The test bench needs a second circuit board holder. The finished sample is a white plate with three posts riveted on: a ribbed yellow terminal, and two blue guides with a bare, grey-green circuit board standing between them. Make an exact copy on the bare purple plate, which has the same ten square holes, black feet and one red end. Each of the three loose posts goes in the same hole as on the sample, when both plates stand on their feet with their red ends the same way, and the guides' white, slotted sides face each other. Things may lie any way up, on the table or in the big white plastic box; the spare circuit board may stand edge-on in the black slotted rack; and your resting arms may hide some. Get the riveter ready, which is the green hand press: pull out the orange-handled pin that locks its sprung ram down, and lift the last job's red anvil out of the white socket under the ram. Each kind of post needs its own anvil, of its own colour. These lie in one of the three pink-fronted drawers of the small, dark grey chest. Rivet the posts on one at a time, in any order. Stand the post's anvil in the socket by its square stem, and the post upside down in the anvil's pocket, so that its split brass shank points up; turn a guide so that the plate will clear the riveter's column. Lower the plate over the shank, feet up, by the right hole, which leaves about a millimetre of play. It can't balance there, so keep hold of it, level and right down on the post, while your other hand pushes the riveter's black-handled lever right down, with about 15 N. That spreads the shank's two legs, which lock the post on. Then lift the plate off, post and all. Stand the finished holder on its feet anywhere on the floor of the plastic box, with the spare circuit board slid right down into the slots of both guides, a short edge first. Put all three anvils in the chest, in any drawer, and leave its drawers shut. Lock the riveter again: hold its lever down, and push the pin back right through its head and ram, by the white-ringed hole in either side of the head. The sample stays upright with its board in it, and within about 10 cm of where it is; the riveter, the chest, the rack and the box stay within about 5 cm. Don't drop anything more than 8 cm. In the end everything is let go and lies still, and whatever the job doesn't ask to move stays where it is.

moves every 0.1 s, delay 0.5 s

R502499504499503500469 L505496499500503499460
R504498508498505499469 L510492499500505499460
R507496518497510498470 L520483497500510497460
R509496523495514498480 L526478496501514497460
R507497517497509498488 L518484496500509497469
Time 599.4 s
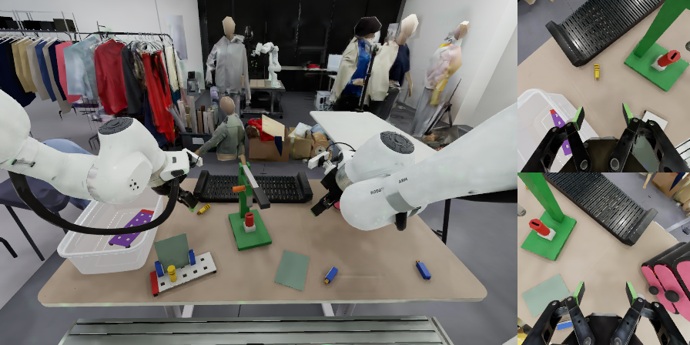C530 R555619402481585548576482562084e604508281 L444620402517590540586506449083e400509280

R507496516498509499500 L517486497500509497478
R511495516497514500500 L522482497501513497487
R512495518497512499500 L524480497500512496500
R512493517499511500500 L521481497500512497500
R516493514500514501500 L523481497501514497500
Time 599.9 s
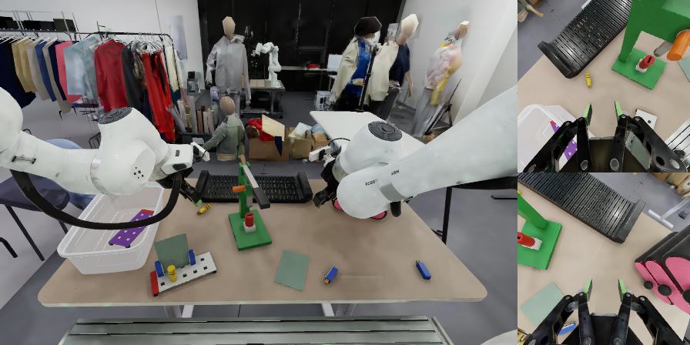C530 R559617410491588546585483550052e601508285 L454612401526589538577504436045e398509278

R516493512500512500500 L524482496500511497500
R516492510501512500500 L522482496500512497500
R519493507502515502500 L523480497500515497500
R519493505502511501500 L521483498500511496500
R520491502503512501500 L519485499500511497500
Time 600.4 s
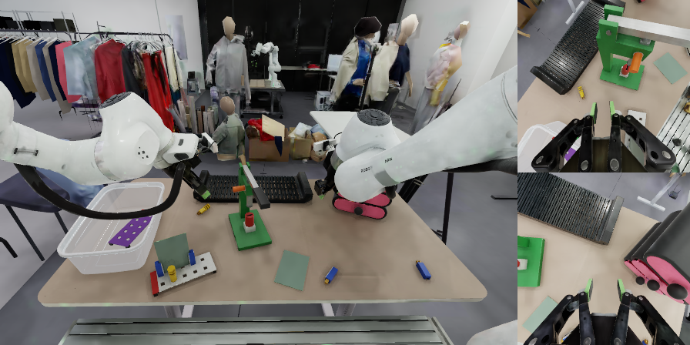C530 R566614417500590544595486528052e599508289 L465603399538587532560503420031e396509278

R523489499505516502500 L522484497501514497500
R529488497508517501500 L521482498500512497500
R526490494510516502500 L513488500499508498500
R521492492512513501500 L505497499499504499500
R520492493512511500500 L503498500
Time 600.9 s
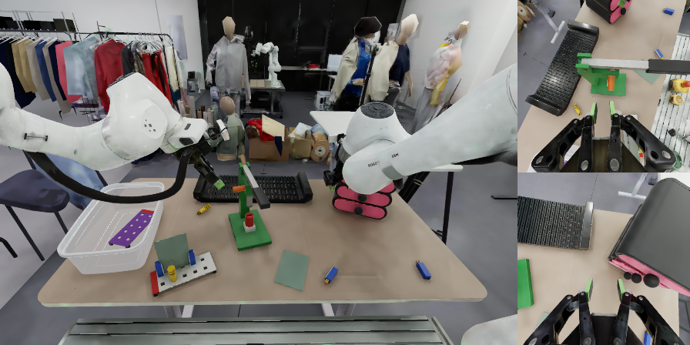C530 R575611421508589546599489505052e599508287 L476595398548585523541501409031e395509280

R514494494509508500500
R510496496507507501500
R509496497506506501500
R509496496505505500500
R507497496505504500500
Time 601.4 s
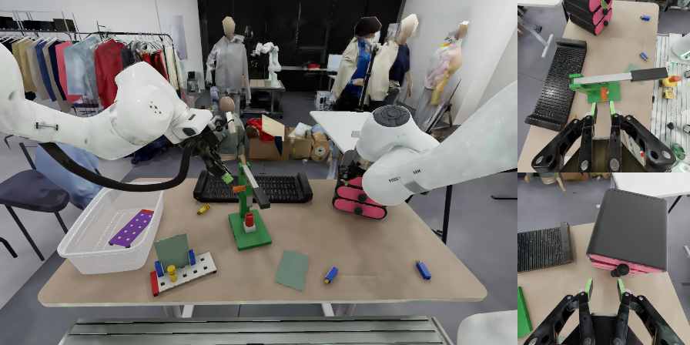C530 R589605419520580557597493476052e596508280 L482590397553583516529500404031e396509283

R506496498505504500500
R504499498503502500500
R504498498502502500500
R505497498503503500500
R505497498504503500500
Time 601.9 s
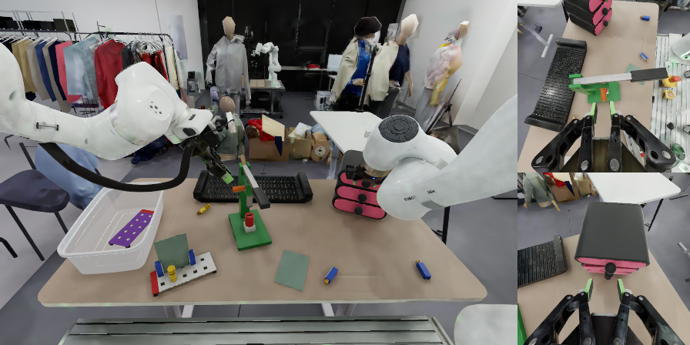C530 R593603417525574562594497466052e591509274 L482590397553583516529500404031e396509283

R502499498
hold
hold
hold
hold
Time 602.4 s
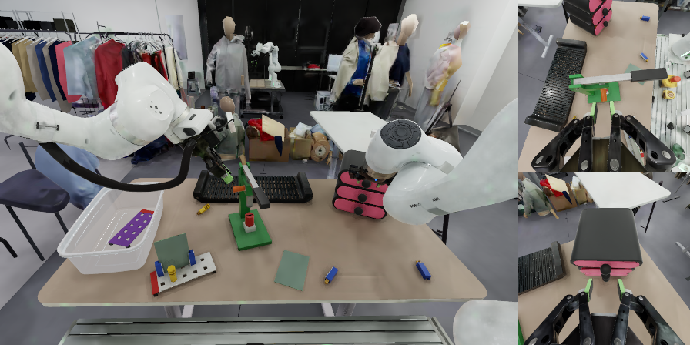C530 R596602416528571565592500461052e588510272 L482590397553583516529500404031e396509283

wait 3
R501503503 L503506501
R501505505 L507513502
R502511510 L511519503
R503513513 L511517503
R503512512 L509512502500500501500
R502509510500501500500 L506509502
R501507508 L505507502
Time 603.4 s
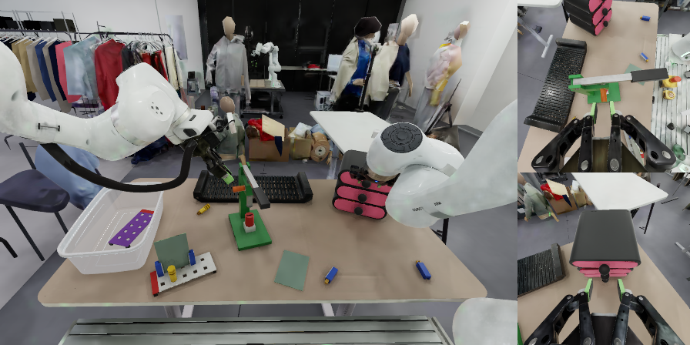C530 R597603416528570566592500461052e587510274 L483592398553583516529500404031e397509284

R501506507 L504506501
R502506506 L504505500
R501506506 L503504500
R500506506 L502503501
R500505507
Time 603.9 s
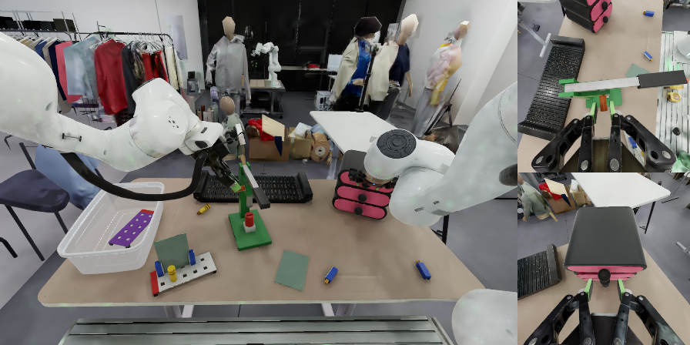C530 R598608421529570565591500460052e586510282 L487599399552584516529500404031e402510288

R500504505
R500502503
hold
hold
hold
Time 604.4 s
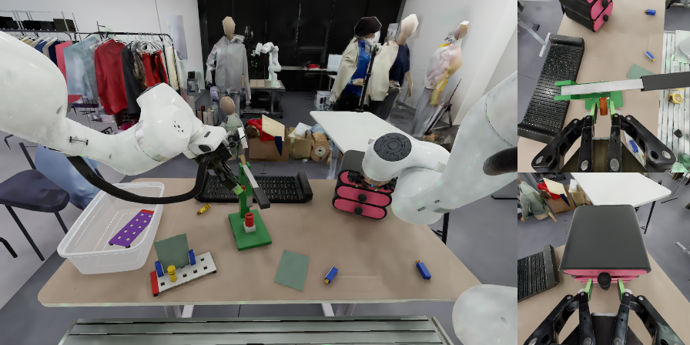C530 R599611423529570565591500460052e586510286 L489601399552584516529500404031e403510290

hold
hold
hold
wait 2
R500500500500500500460 L500500499500500500468
R500500500500500500460 L500500499500500500468
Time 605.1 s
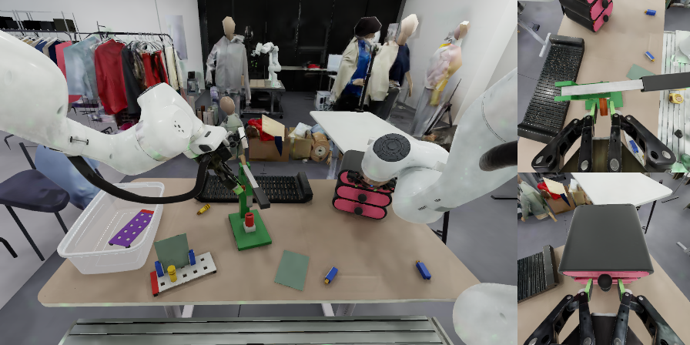C530 R599611424529570565592500460052e586510287 L489601399552584516529500404031e403510290

R500500500500500500460 L499499500500500500471
R500500500500500500460 L499499500500500500480
R500500500500500500468 L499499500500500500484
R500500500500500500470 L499499500500500500484
R500500500500500500470 L499499500500500500484
R500500500500500500470
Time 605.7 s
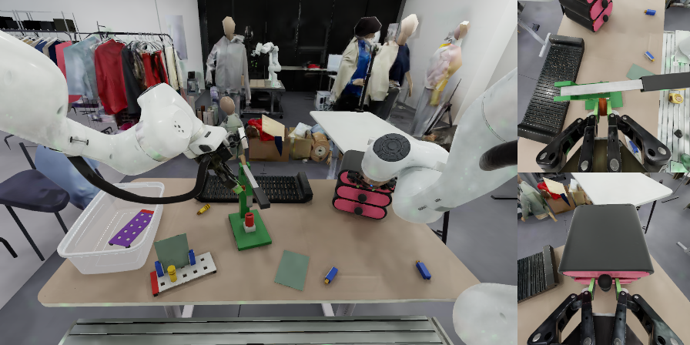C530 R599611424529570565592500460033e586510288 L489601399552584516529500404016e403510289

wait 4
R498500496 L494500498
R496500491 L488499497
R492500481499500501490 L482499495
R488500473498500501490 L480500494
R486500468496500502490 L479502493
R486500466494500503490 L479503493
R486500466492500503490 L483503494
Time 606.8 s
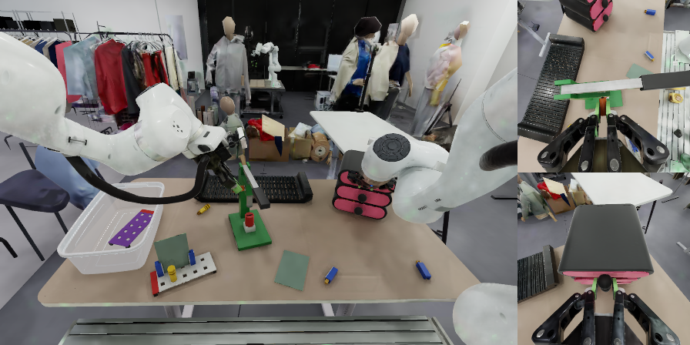C530 R599611423529570565592500460031e586510285 L487601398552584516529500404016e401510288

R486500465492500503490 L488503495
R487500467492500503490 L495503497
R489500471493500503490 L499503499
R492500479495500503490 L502503500
R494500483496500502490 L502503500
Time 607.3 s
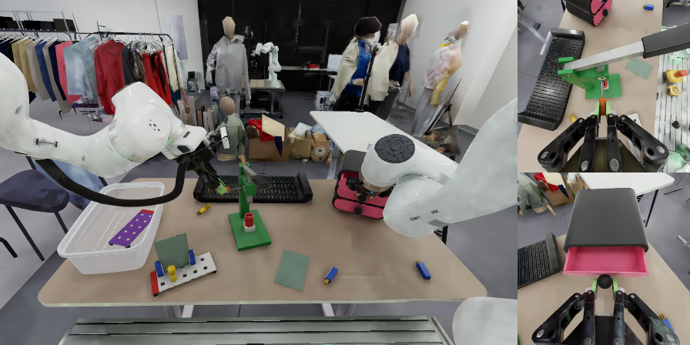C530 R592611409526576559592500460031e588510272 L476600395553583516529500404016e396509283

R495500485497500502490 L502503500
R496500486497500502490 L502503500
R497499488 L502502500
R498499490498500501490
R498499492
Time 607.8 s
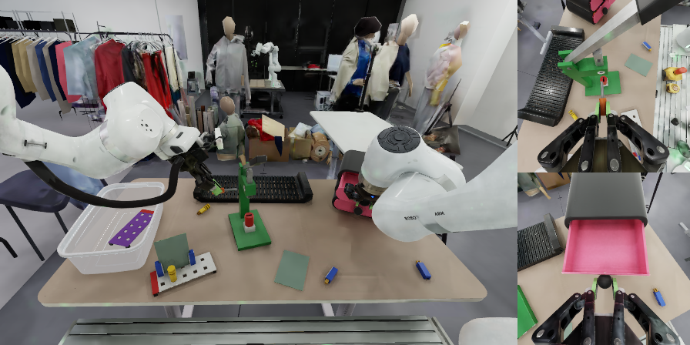C530 R587612397523583551592500460031e595511260 L474600395553583516529500404016e394509281

R498499493498500501490
R498499492
R498499491498500502490
R499499493
R500499497
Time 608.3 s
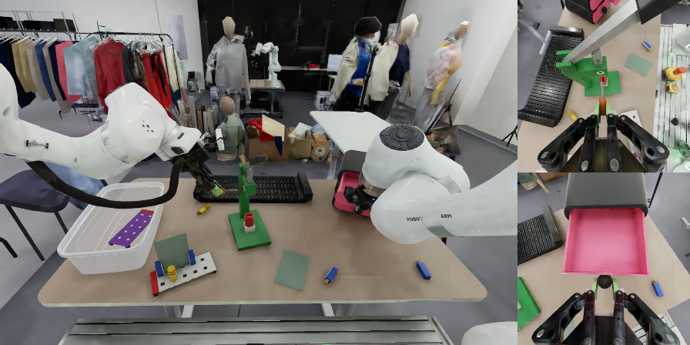C530 R584612392521585548592499460031e598512256 L474600394552584516529500404016e394509282

hold
hold
hold
R502499504502500500490 L497503500
R504499508503500499490 L493505499
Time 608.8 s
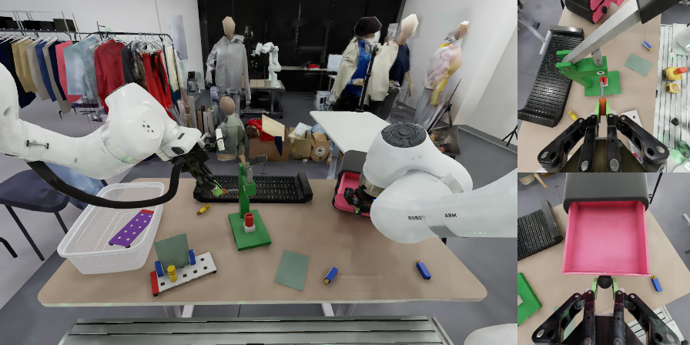C530 R584612389520587546592500460031e599513255 L474600395552584516529500404016e395509282

R509500520505500498490 L487512499
R511500528506500497490 L484517498
R514499535508500497490 L483524499
R514499535508500497490 L485527501
R514499535509500496490 L488530504
R513499536509500496490 L490530504
R513499535508500497490 L491530504
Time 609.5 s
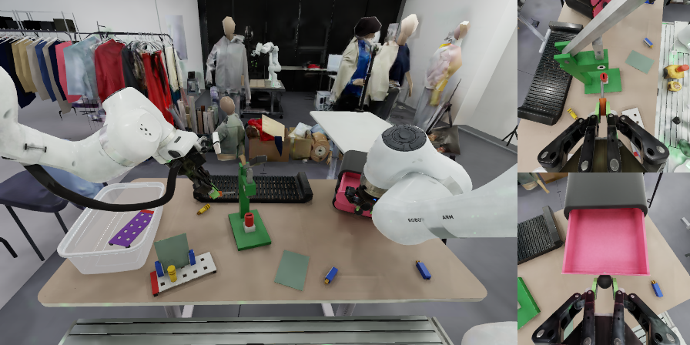C530 R587612395522583550592500460031e596512259 L470605394552584516529500404016e395509283

R512499533507500497490 L491530505
R511500530504500498490 L493530506
R509500527 L495530505501500499490
R504500516501499500490 L498517503
R501500509 L499515502
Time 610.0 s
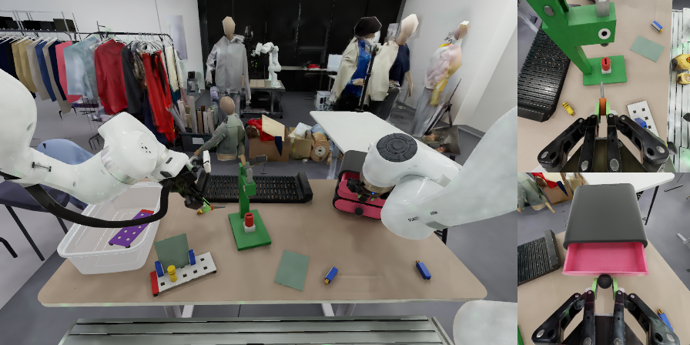C530 R595612413527574562591500460031e587510274 L463620396552584516529500404016e398510288

R499500504 L499514502
R500500506 L498521501
R500500505 L501511501
R499500503 L502506501
L500507500
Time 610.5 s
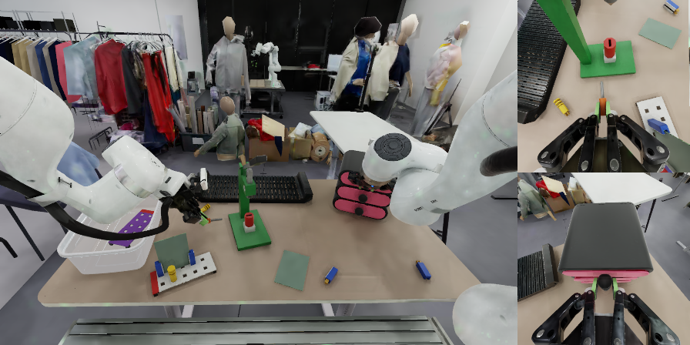C530 R599611423529571565591500460031e585510286 L461632398553583516529500404016e404511296

L499511500
L500509500
L501506501
L501504500
L501505500
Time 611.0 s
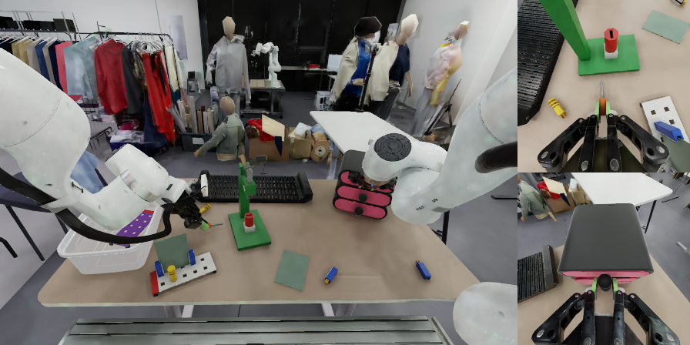C530 R600611424529571565592500460031e585510288 L460640398553583516529500404016e408512300

L501506500
L500505500
hold
hold
hold
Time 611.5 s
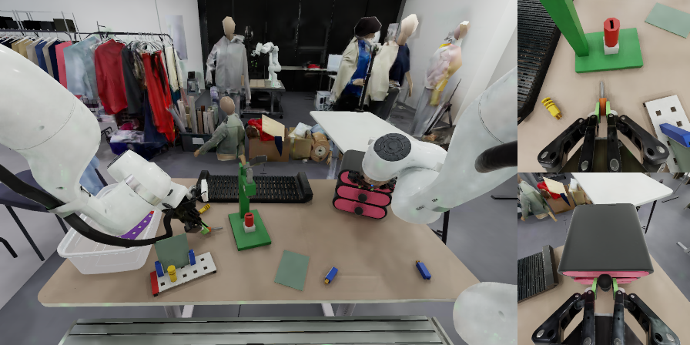C530 R600611424528571565592500460031e585510288 L460643398553583516529500404016e411513302

hold
R500500500500500500522 L500500499500500499540
R500500500500500500522 L500500499500500499540
R500500500500500500522 L500500499500500500540
R503500499499501499515 L501500500500500500540
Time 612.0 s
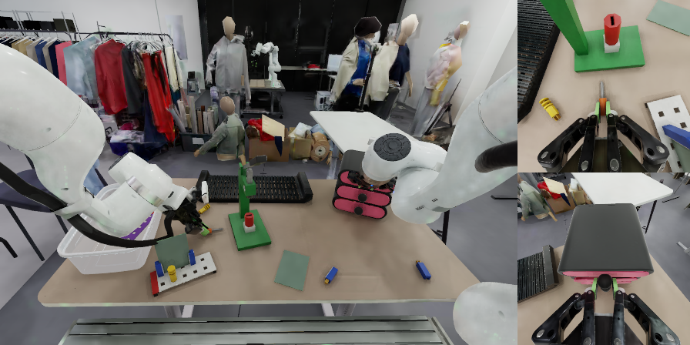C530 R599611424528571565592500460031e585510288 L460644398553583516529500404016e411513303

R503501499499501500507 L500500500500500500540
L499501500500500500540
L499501500500500500533
L500500500500500500525
L500500500500500500516
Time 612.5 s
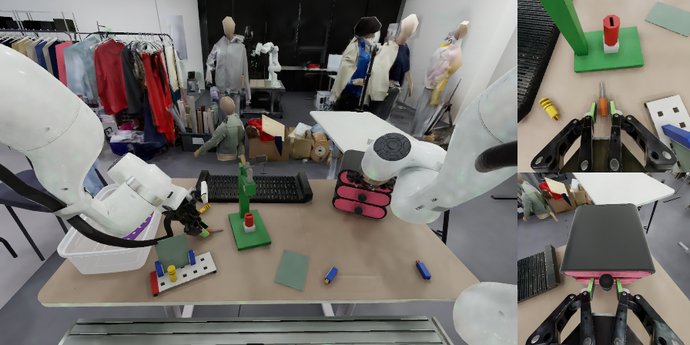C530 R599611425528570565592500460053e585510288 L460644398553583516529500404042e411513303

L500500500500500500508
hold
hold
hold
hold
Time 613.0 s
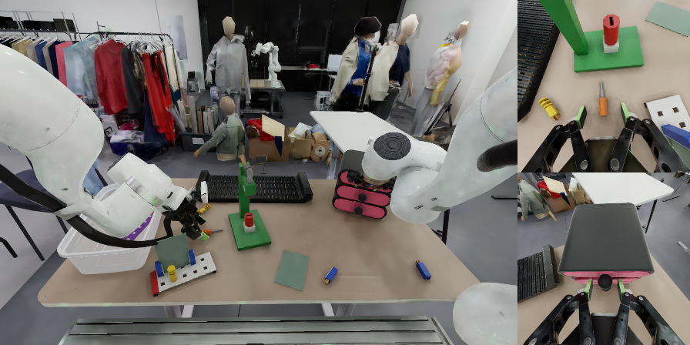C530 R599611425528571565592500460053e586510288 L460644398553583516529500404084e411513303

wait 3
R498496497 L498496499
R497493493 L495491499
R494487486 L488482496
R493483482498501499500 L484476494
R492488482492501500500 L480472492498496503500
R491496484488501502500 L480471492497493506500
R495501493492501502500 L488483495499496505500
R498509497493501501500 L488483495498493507500
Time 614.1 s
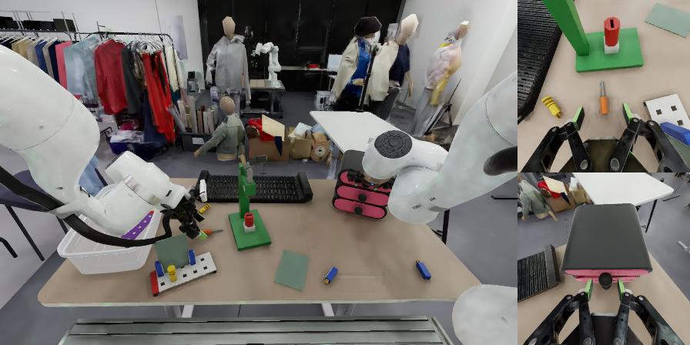C530 R598609422528571565592500460053e587510284 L458641398553583517529501404083e408512299

R499520497490501501500 L483481496496488510500
R497525499494500501500 L478469495497486512500
R499521503502500500500 L474472492496486511500
R503520503510499499500 L471485493496486510500
R504516505514498498500 L472488496496487508500
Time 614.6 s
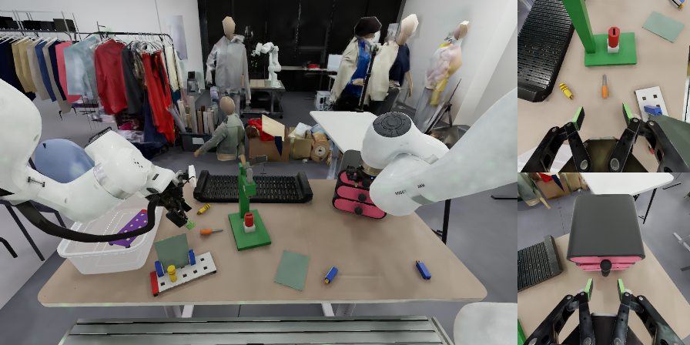C530 R595607415529579554591496458053e591509277 L450630395546587518538499408083e397510287

R507513511513498498500 L468493496497487505500
R508513512511499498500 L465495496497487504500
R505513517506500499500 L466497496497487504500
R505515518 L466498496496488504500
R503513514 L467499497496488503500
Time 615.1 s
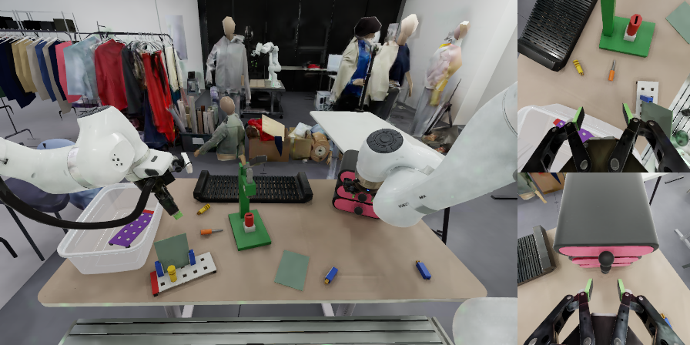C530 R595618416528577557591498459052e591509285 L437618393525594521560502420083e393510275

R503508510 L466501498496487503500
R500503504 L466503498496487503500
R499500502 L467503498496488502500
L470508499496488502500
L472512500495488502500
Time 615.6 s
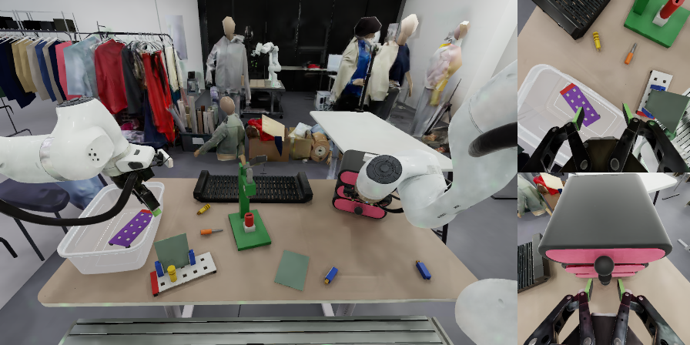C530 R599625422529571564591500460052e590510295 L419616392515597520577501437083e393510270

L481520502495488503500
L487521503495490502500
L493518503496493502500
L494513503497494502500
L495511502498495502500
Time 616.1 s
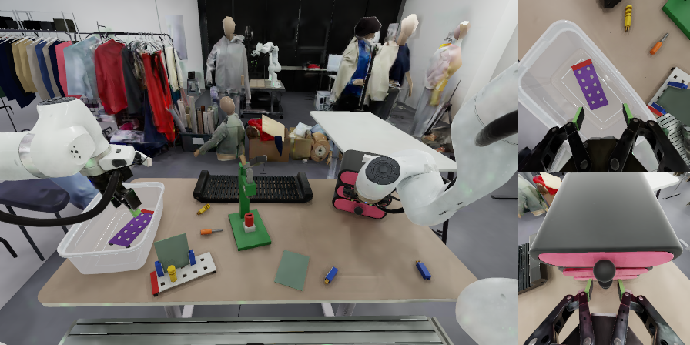C530 R599626423529571564591499459052e594510299 L403620390508599515590499457083e395510271

L496511502498496501500
L497510502499496501500
L497507502499497501500
L498505501
L497505502499498501500
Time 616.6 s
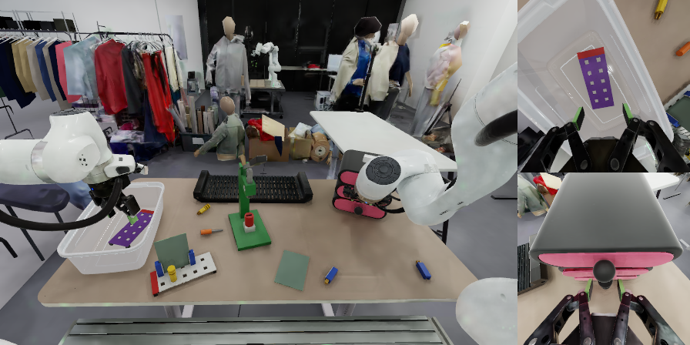C530 R599626423529571564591500460052e594510299 L398629391503600508595499470083e397509280

L497506502499497501500
L497507502498497501500
L498504501
hold
hold
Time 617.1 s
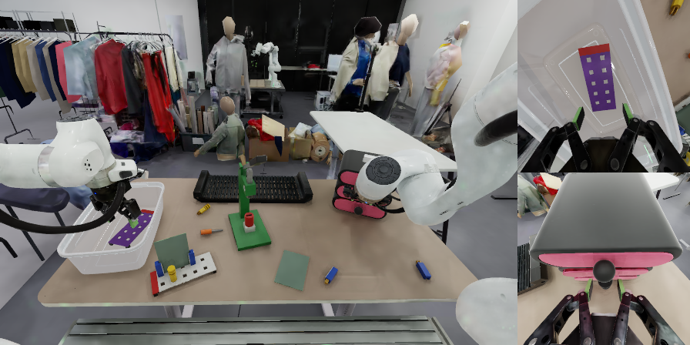C530 R599626423529571564591500460052e594510299 L397632391502600506597499474083e397509284

hold
hold
R500500500501500500460
R500500500501500500460
R500500500500500500460
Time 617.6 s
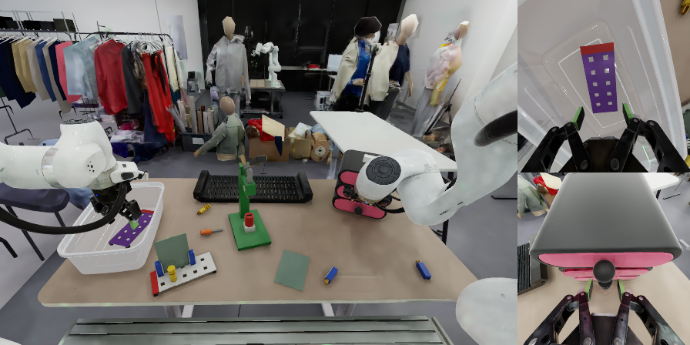C530 R599626423529571564591500460052e594510299 L396634392502600505597500477083e397509286

R500500500500500500460
R500500500500500500468
R500500500500500500470
R500500500500500500470
R500500500500500500470
hold
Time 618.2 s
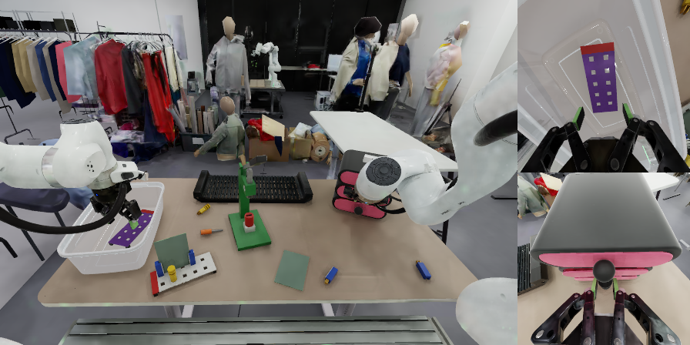C530 R599626423529571565591500459031e594510299 L396634392501600505597500477083e398509286

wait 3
R498500496 L501508501
R496500492 L501515501
R492500481498500501490 L501523502
R489500475496500502490 L501525503500499500500
R487500473493500503490 L501522503
R491500481494500502490 L501512503
R492500479491500504490 L502510502
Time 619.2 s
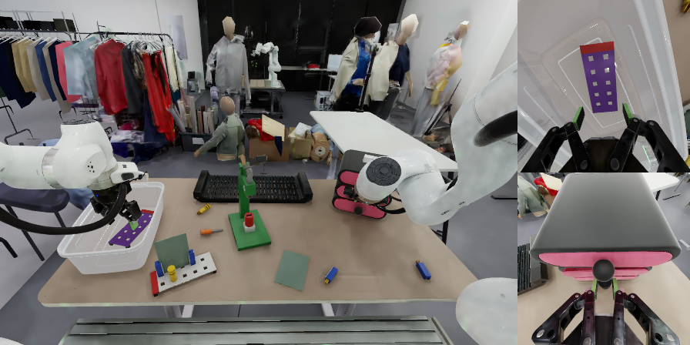C530 R598626422529570565591500460031e592510296 L396637392501600504597500477083e398510288

R490500472488499505490 L502505501
R486501464483500507490 L502505501
R485501463483500507490e526497470 L501501502
R487501466484500506490
R491501475489499505490
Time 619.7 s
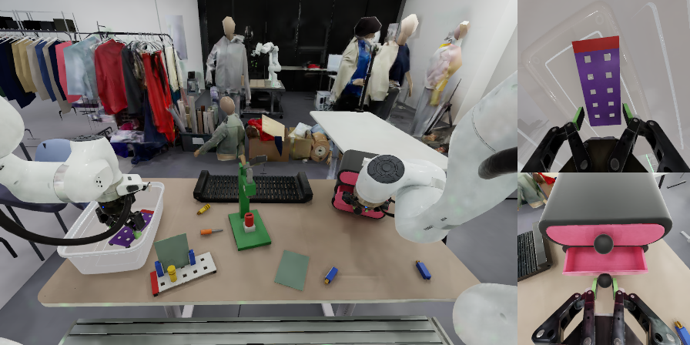C530 R593626411525577558591500460031e588510285 L396645392501600504597500478083e399511295

R495501483492500503490
R496501486493500503490
R496501486493500502490
R497501489495500502490
R498501491496500502490
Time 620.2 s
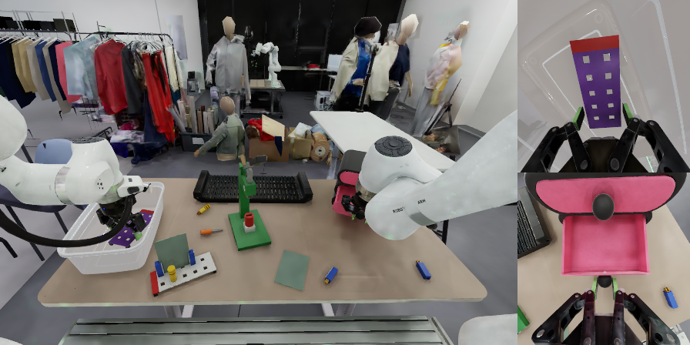C530 R586626396516591537592500460031e597508275 L397647392501600504597500478083e399511296

R498501492497500501490
R498501492497501501490
R498501492496501501490
R498501491495500502490
R499501494497500501490
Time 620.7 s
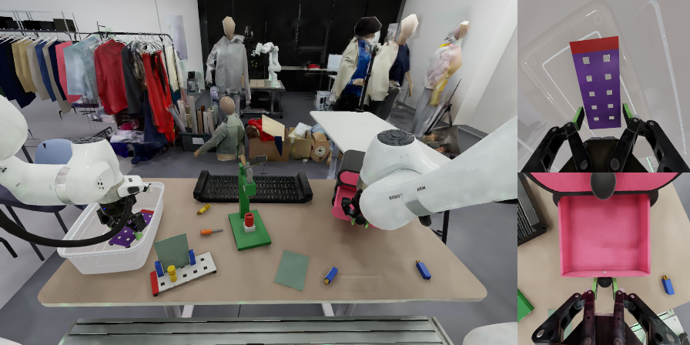C530 R584626391512595529592500460031e600509272 L397647392501600504597500477083e399511296

R500501497
R501501498
R501501498
R501501498
hold
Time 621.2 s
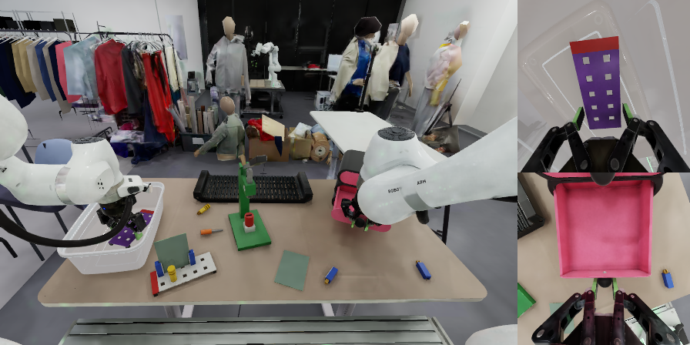C530 R583626388511596524592500460031e601509271 L397647393501600504597500477083e399511296

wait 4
L500500500500500500460
L500500500500500500460
L500500500500500500460
L500500500500500500460
L500500500500500500460
L500500500500500500460
L500500500500500500460
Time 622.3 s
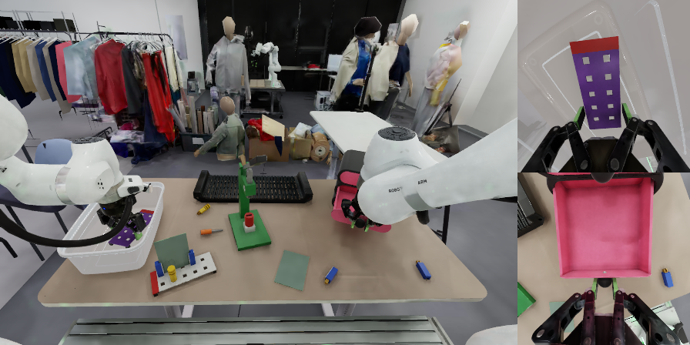C530 R583626387511596524592500460031e601509270 L397647393501600504597500477072e399511296

hold
hold
hold
hold
R503501504502500499490 L499494500
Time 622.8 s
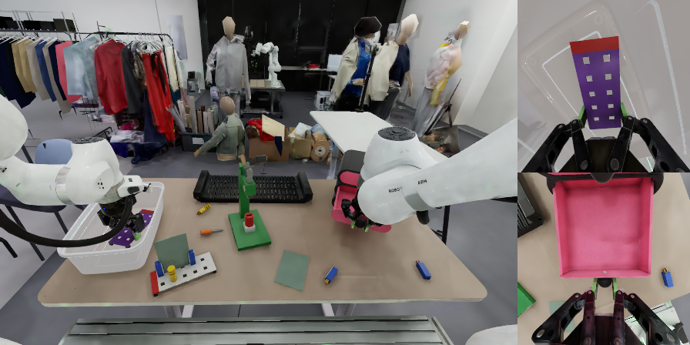C530 R583626387511596524592500460031e601509271 L397647393501600504597500477070e399511295

R505501509504500498490 L499489500
R509501519508500497490 L497476498
R510501526511500496490 L494467497
R507501522509500496490 L493473497
R506501519509500496490 L494475497
R506500520509500496490 L496473498
R508501526511499496490 L494462499
R509500528511499496490 L496461497
R509500528512500496490 L500466496500501501490
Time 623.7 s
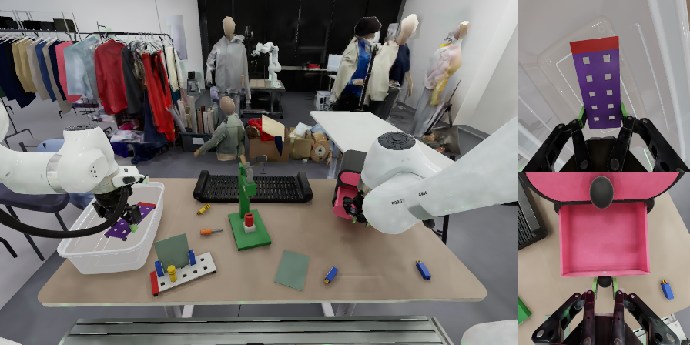C530 R587626395516592537592500460031e598509274 L395635393502600505597500478070e398510288

R507500525511500496490 L503470496
R509499528511500496490 L510472493503504499490
R509499529511500496490 L517475490504507498490
R507499523508500497490 L513487491503504498490
R506499522505500499490 L516492490503505498490
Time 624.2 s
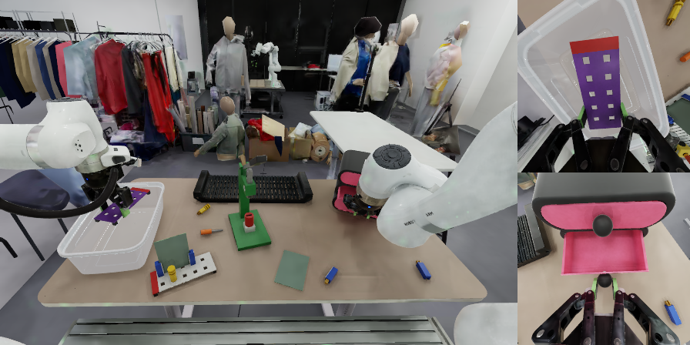C530 R592626406524582552592499460031e591509282 L394619392502600505597500477070e396509277

R506499524503500499490 L523493490505509498490
R506499523 L533488485508511496490
R503499516 L529487483508510496490
R499499506 L527489485507510496490
R497499502 L529489486506510497490
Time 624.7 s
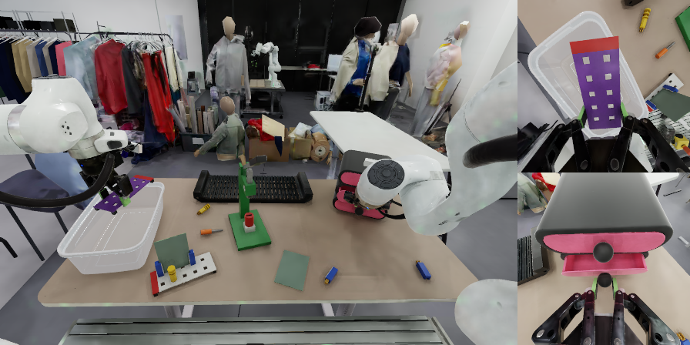C530 R597626417529572564591499459031e587511293 L400609389505599510595498468070e395511265

R497499502 L530489486506510497490
R497499502 L529489485506509497490
R497499502 L527490486506508497490
R497499502 L524491488506507497490
R497499502 L517494491504506498490
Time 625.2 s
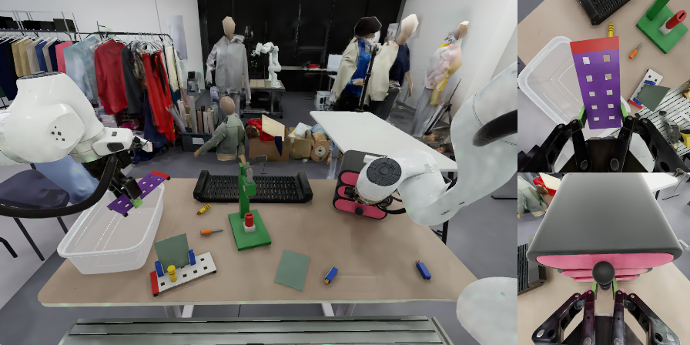C530 R599626423529570565591499459031e594510299 L417602382515597521586497449070e391514253

R498499502 L513495493503504499490
R498499501 L512495494503503499490
R498499501 L511495494503503499490
R498499501 L508497494502503499490
L506498496
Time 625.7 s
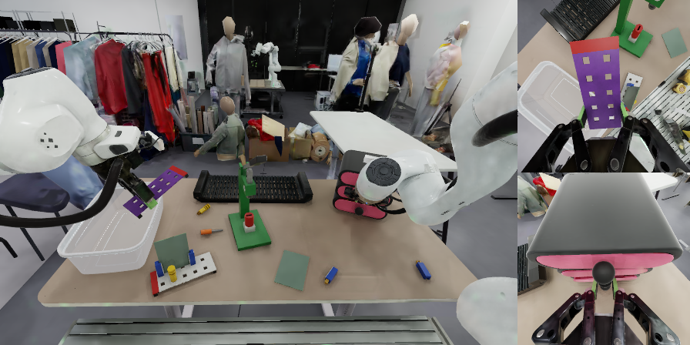C530 R599626423530570565591499459031e594510299 L430597376524593527577499436070e385519244

L505499498501501499490
L505498497501501499490
L505497496502502500490
L505497496502502500490
L503499497
